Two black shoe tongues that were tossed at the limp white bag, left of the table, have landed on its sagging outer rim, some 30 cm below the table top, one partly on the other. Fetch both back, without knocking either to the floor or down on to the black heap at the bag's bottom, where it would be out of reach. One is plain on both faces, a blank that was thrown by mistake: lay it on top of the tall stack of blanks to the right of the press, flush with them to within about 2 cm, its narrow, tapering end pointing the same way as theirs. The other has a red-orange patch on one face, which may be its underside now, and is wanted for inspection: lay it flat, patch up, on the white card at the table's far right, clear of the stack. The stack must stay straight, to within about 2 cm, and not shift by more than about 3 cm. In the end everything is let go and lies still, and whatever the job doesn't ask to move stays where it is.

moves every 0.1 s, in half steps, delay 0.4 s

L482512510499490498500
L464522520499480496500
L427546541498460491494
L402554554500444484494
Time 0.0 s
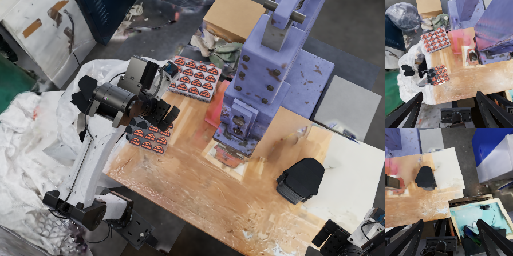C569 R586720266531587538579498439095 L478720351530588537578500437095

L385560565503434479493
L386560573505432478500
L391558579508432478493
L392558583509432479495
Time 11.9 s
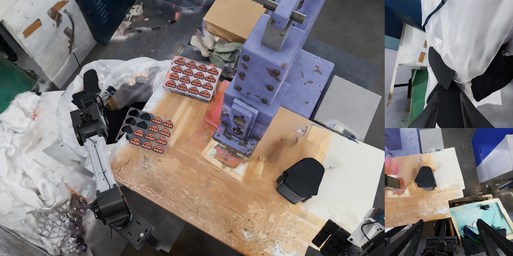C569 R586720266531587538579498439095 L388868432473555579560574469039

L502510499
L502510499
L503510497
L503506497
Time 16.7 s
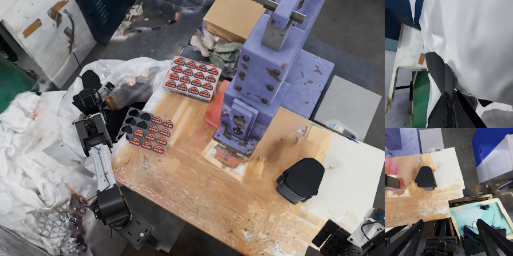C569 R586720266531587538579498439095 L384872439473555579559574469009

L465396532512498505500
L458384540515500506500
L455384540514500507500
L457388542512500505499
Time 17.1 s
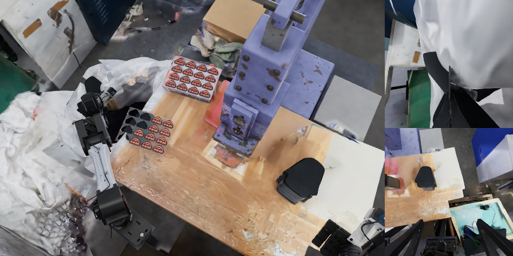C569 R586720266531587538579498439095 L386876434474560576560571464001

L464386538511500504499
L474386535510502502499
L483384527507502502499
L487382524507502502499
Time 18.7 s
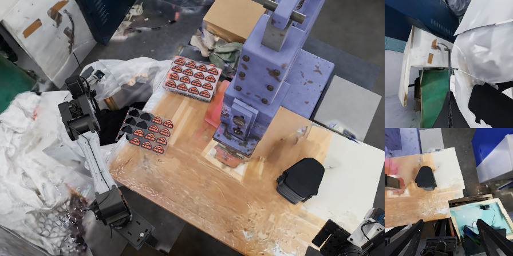C569 R586720266531587538579498439095 L378847439473557577559573467001

L503506497
L503508497
L502506499
L502506499
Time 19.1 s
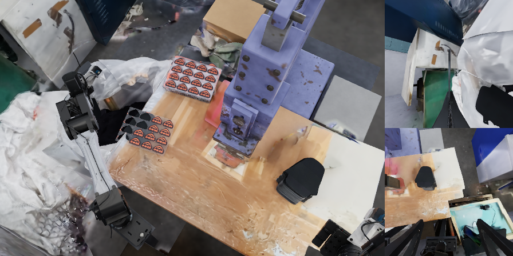C569 R586720266531587538579498439095 L377841441472554579558575469001

L502506499
L502506499
L502506499
L502508499
L502508499
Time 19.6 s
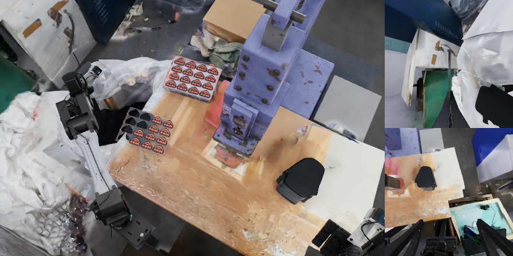C569 R586720266531587538579498439095 L377841441472554579559575469001

L511490485496500498499
L522472474493502498499
L544428447486504496499
L555368444489506499499
L560322444491510502500
L567312449493512504499
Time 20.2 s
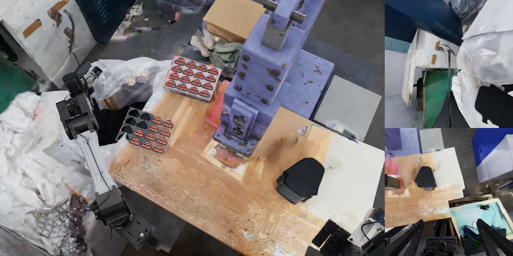C569 R586720266531587538579498439095 L378842439473556578559574468001

L572334434488516502499
L577364414482518500500
L578380400477522498499
L577382399477524498499
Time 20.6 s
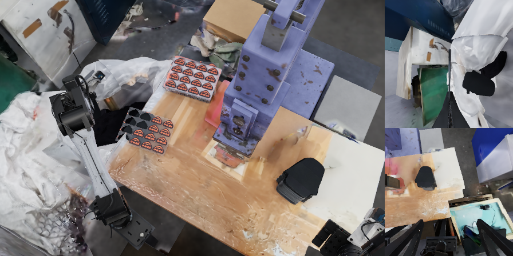C569 R586720266531587538579498439095 L387821425476563574560569460001

L578376397477528498499
L580376396477532498499
L586386388476536499499
L594400382473538499499
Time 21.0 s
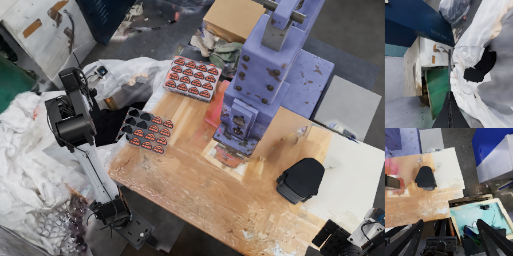C569 R586720266531587538579498439095 L396800414480566573557568454001

L605422373472542498499
L612436369469546497499
L621452364469552497499
L627460362470556499499
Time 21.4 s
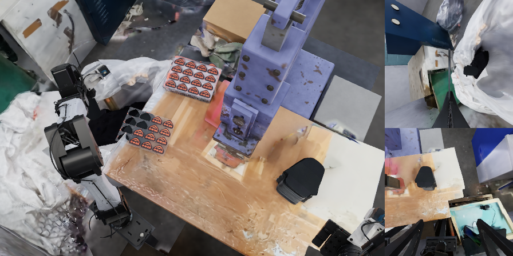C569 R586720266531587538579498439095 L405773401488567573549568445001

L637472359473562499499
L643482353474566501499
L652496348476572502499
L655504349477574504499
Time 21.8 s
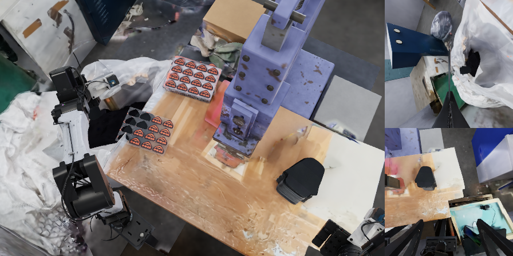C569 R586720266531587538579498439095 L419756385501570571534567434002

L657508347477576504499
L652508348478576505499
L648510349481572505499
L642512349482568507499
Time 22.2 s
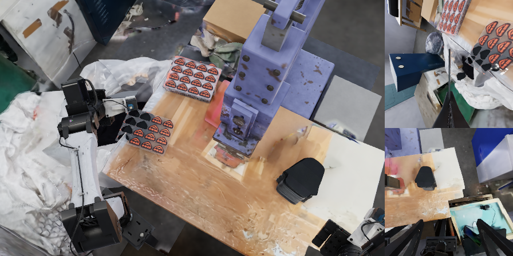C569 R586720266531587538579498439095 L440748367519573565508565424002

L635514355485558507499
L626514368488546507499
L619516384495532507499
L617514399500520506499
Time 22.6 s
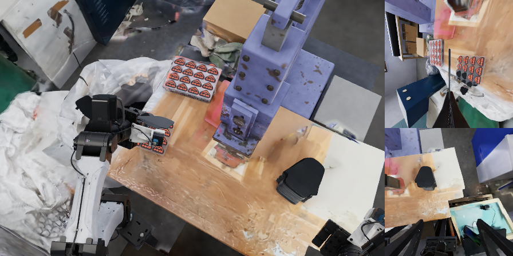C569 R586720266531587538579498439095 L466744347542575551474564428002

L621510417510508499499
L629504433515500493499
L640506442519494489499
L648500449524490482499
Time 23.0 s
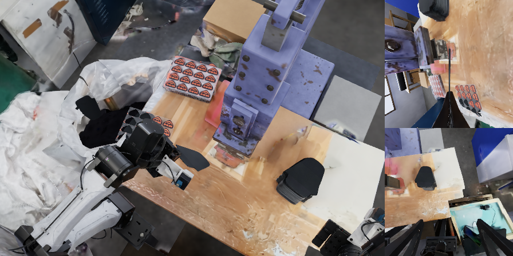C569 R586720266531587538579498439095 L492744322558576529446563443002

L650492458528486477499
L652476463528484471499
L653466483527478467499
L651464496527474467499
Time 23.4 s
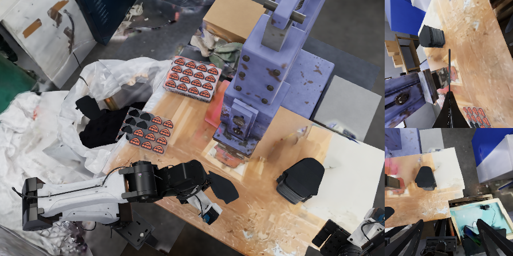C569 R586720266531587538579498439095 L514747305562575523438565456001

L639472519527466470499
L629478535525460474499
L619484554523452475499
L609488568525446477499
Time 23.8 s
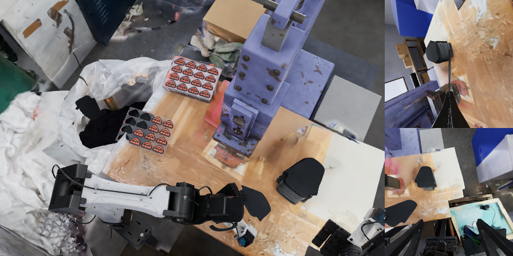C569 R586720266531587538579498439095 L537751296566568532442573464001

L593492570522446479499
L579494572521446482499
L550492563517456486499
L531490550514464488499
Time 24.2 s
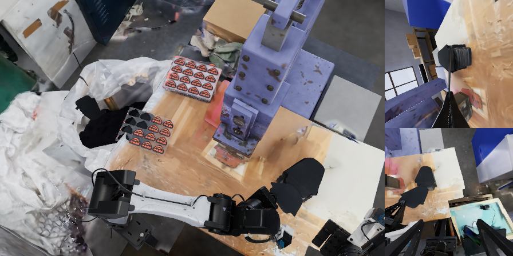C569 R586720266531587538579498439095 L558752299565558549454582465001

L507492533510476494499
L499492524507482496499
L493496516507486499499
L494498515506488500499
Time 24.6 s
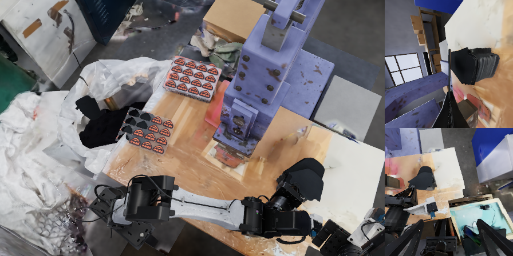C569 R586720266531587538579498439095 L572753306557549566467587464001

L494500515507490502499
L495502512505492503499
L493504511505492503499
L496504508503494503499
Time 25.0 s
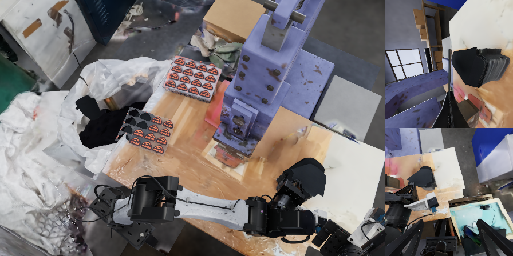C569 R586720266531587538579498439095 L573752308555546569472589463001

L497502505
hold
hold
hold
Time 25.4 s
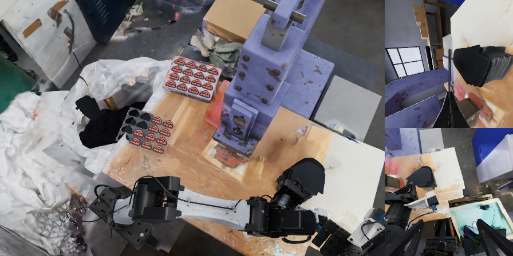C569 R586720266531587538579498439095 L573752309553545572473589465001

hold
hold
L505506503
L508514509
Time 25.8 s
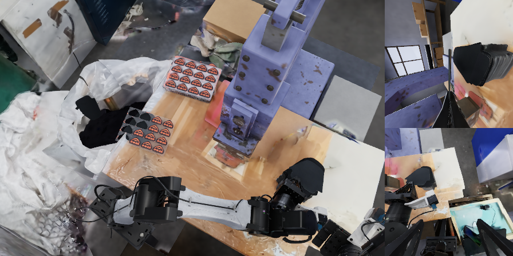C569 R586720266531587538579498439095 L572752310552545573473589465001

L514528517
L520540520
L519548516
L514550507501506502499
L507550496500508503514
L504548489498508501506
L503546485498508501500
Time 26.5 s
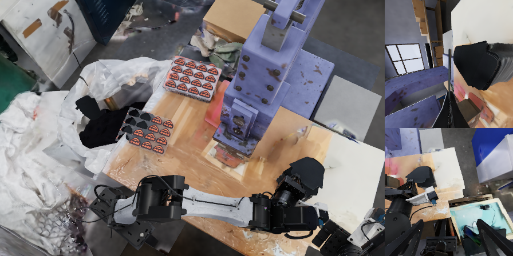C569 R586720266531587538579498439095 L573755313550544574474590464001

L501546483498508501500
L503540482498508501500
L501536483498508501500
L503526485498506501505
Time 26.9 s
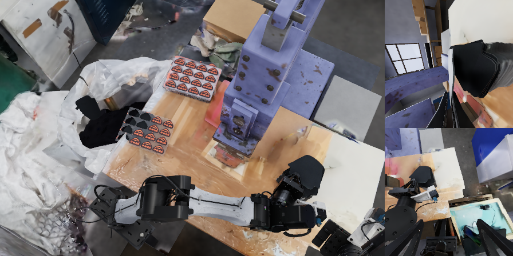C569 R586720266531587538579498439095 L574760315550544575474590464007

L503520485498506501505
L501518483498506501507
L500516482498506501505
L500516482500506503500
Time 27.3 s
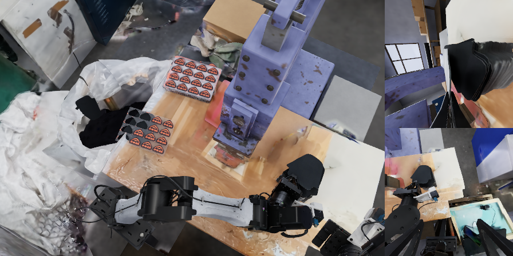C569 R586720266531587538579498439095 L573764315550544575475590464004

L499518483500506503500
L500518484500506503500
L498516486500506503500
L498516486500506503500
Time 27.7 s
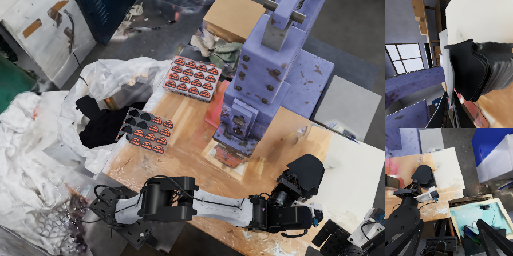C569 R586720266531587538579498439095 L573764315550544575475590464011

L500514487498506504500
L502508490
L503504495
L503502497
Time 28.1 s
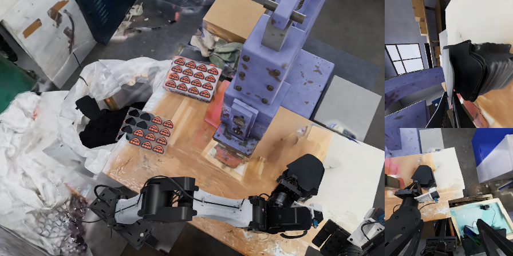C569 R586720266531587538579498439095 L573765314551544574475590465011

hold
L493500488
L485500479
L474498467
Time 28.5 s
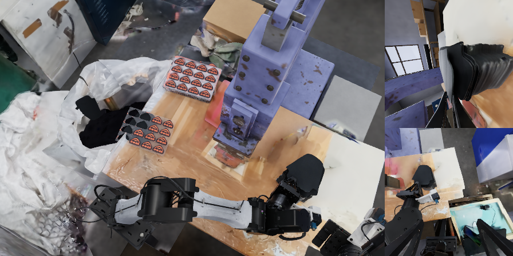C569 R586720266531587538579498439095 L573766313551544573473590465011

L465488461
L449466464493502495506
L433442470488506492506
L417412473478514490512
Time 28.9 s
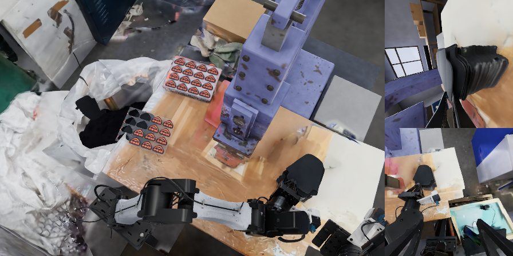C569 R586720266531587538579498439095 L573768310552546572471589465011

L413398468470522489509
L414404466464526491512
L414420463465530496508
L432450469472524500507
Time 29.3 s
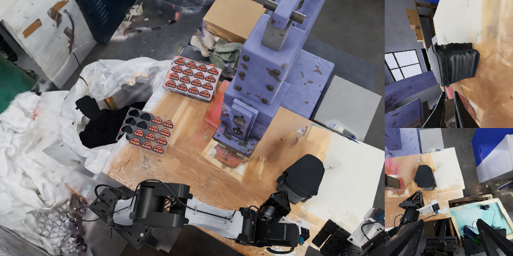C569 R586720266531587538579498439095 L565769303554549568466587465019

L445474475478520505500
L467494486485512507500
L478502492492506506500
L483498499495502504500
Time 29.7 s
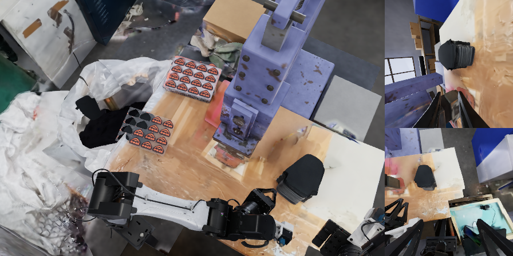C569 R586720266531587538579498439095 L552753299566554552466583456033

L487492503
L488490505
L488488505
L491488505
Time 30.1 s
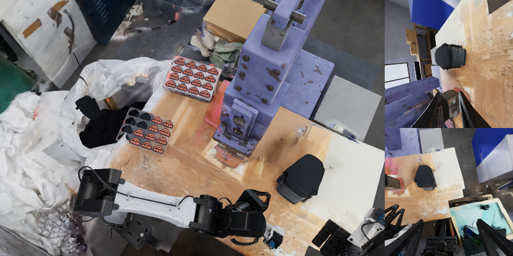C569 R586720266531587538579498439095 L549752296568559544461579453035

L493488504
L497494503
hold
hold
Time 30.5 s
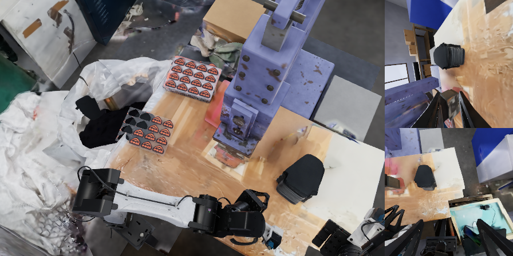C569 R586720266531587538579498439095 L548752295567560543460579453035

hold
hold
hold
hold
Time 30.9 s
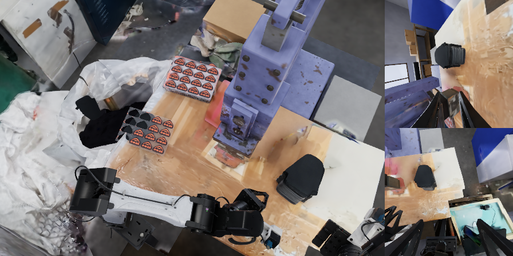C569 R586720266531587538579498439095 L547751295568560543460579453035

L478500514493494498500
L452498524486486499500
L401492547473474499506
L363484561462464498506
L335488571453456497508
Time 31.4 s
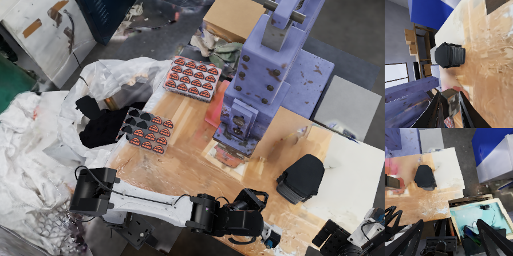C569 R586720266531587538579498439095 L547751296567560543461579452035

L325496572449454501505
L330512565447452503507
L336522560449454504505
L348530555452452502505
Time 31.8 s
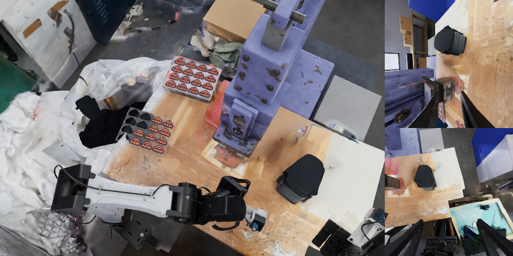C569 R586720266531587538579498439095 L532748305563563545472573437041

L358530552455452496500
L375528550460452492500
L389528549463452487500
L405526549469454482500
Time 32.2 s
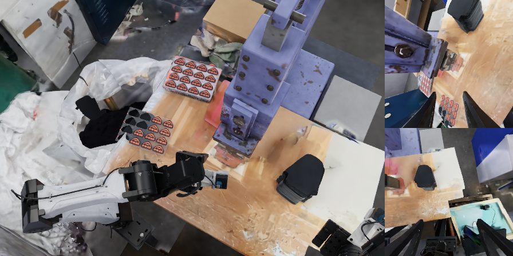C569 R586720266531587538579498439095 L504745320553570547499557418049

L416526550473454481500
L424522553479454478505
L430516559481452477505
L429514568484450474500
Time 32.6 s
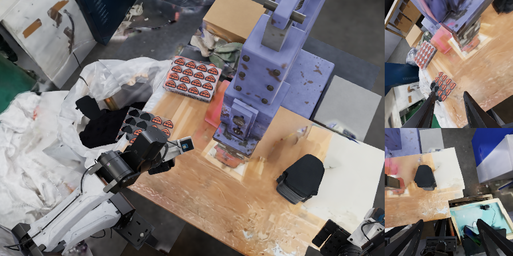C569 R586720266531587538579498439095 L480747334539576552535540415051

L428514576485446473500
L426508583488444473500
L424500587491442474500
L421492593494440474505
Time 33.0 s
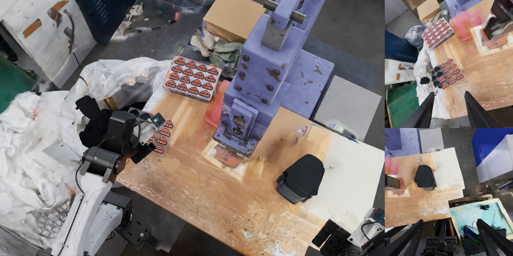C569 R586720266531587538579498439095 L463750343527579555567526430055

L418484598499436474505
L419496597499436474500
L420508594499436477500
L420528591499436477500
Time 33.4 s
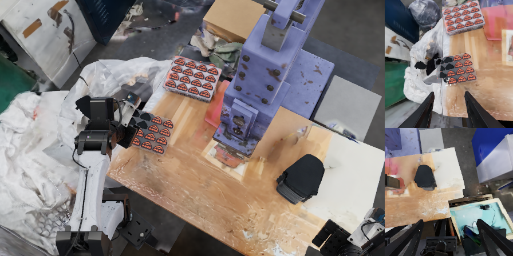C569 R586720266531587538579498439095 L446757356516584552591508460057

L417540591502434480500
L417556588503434482500
L417564588506436485500
L422580587510438487500
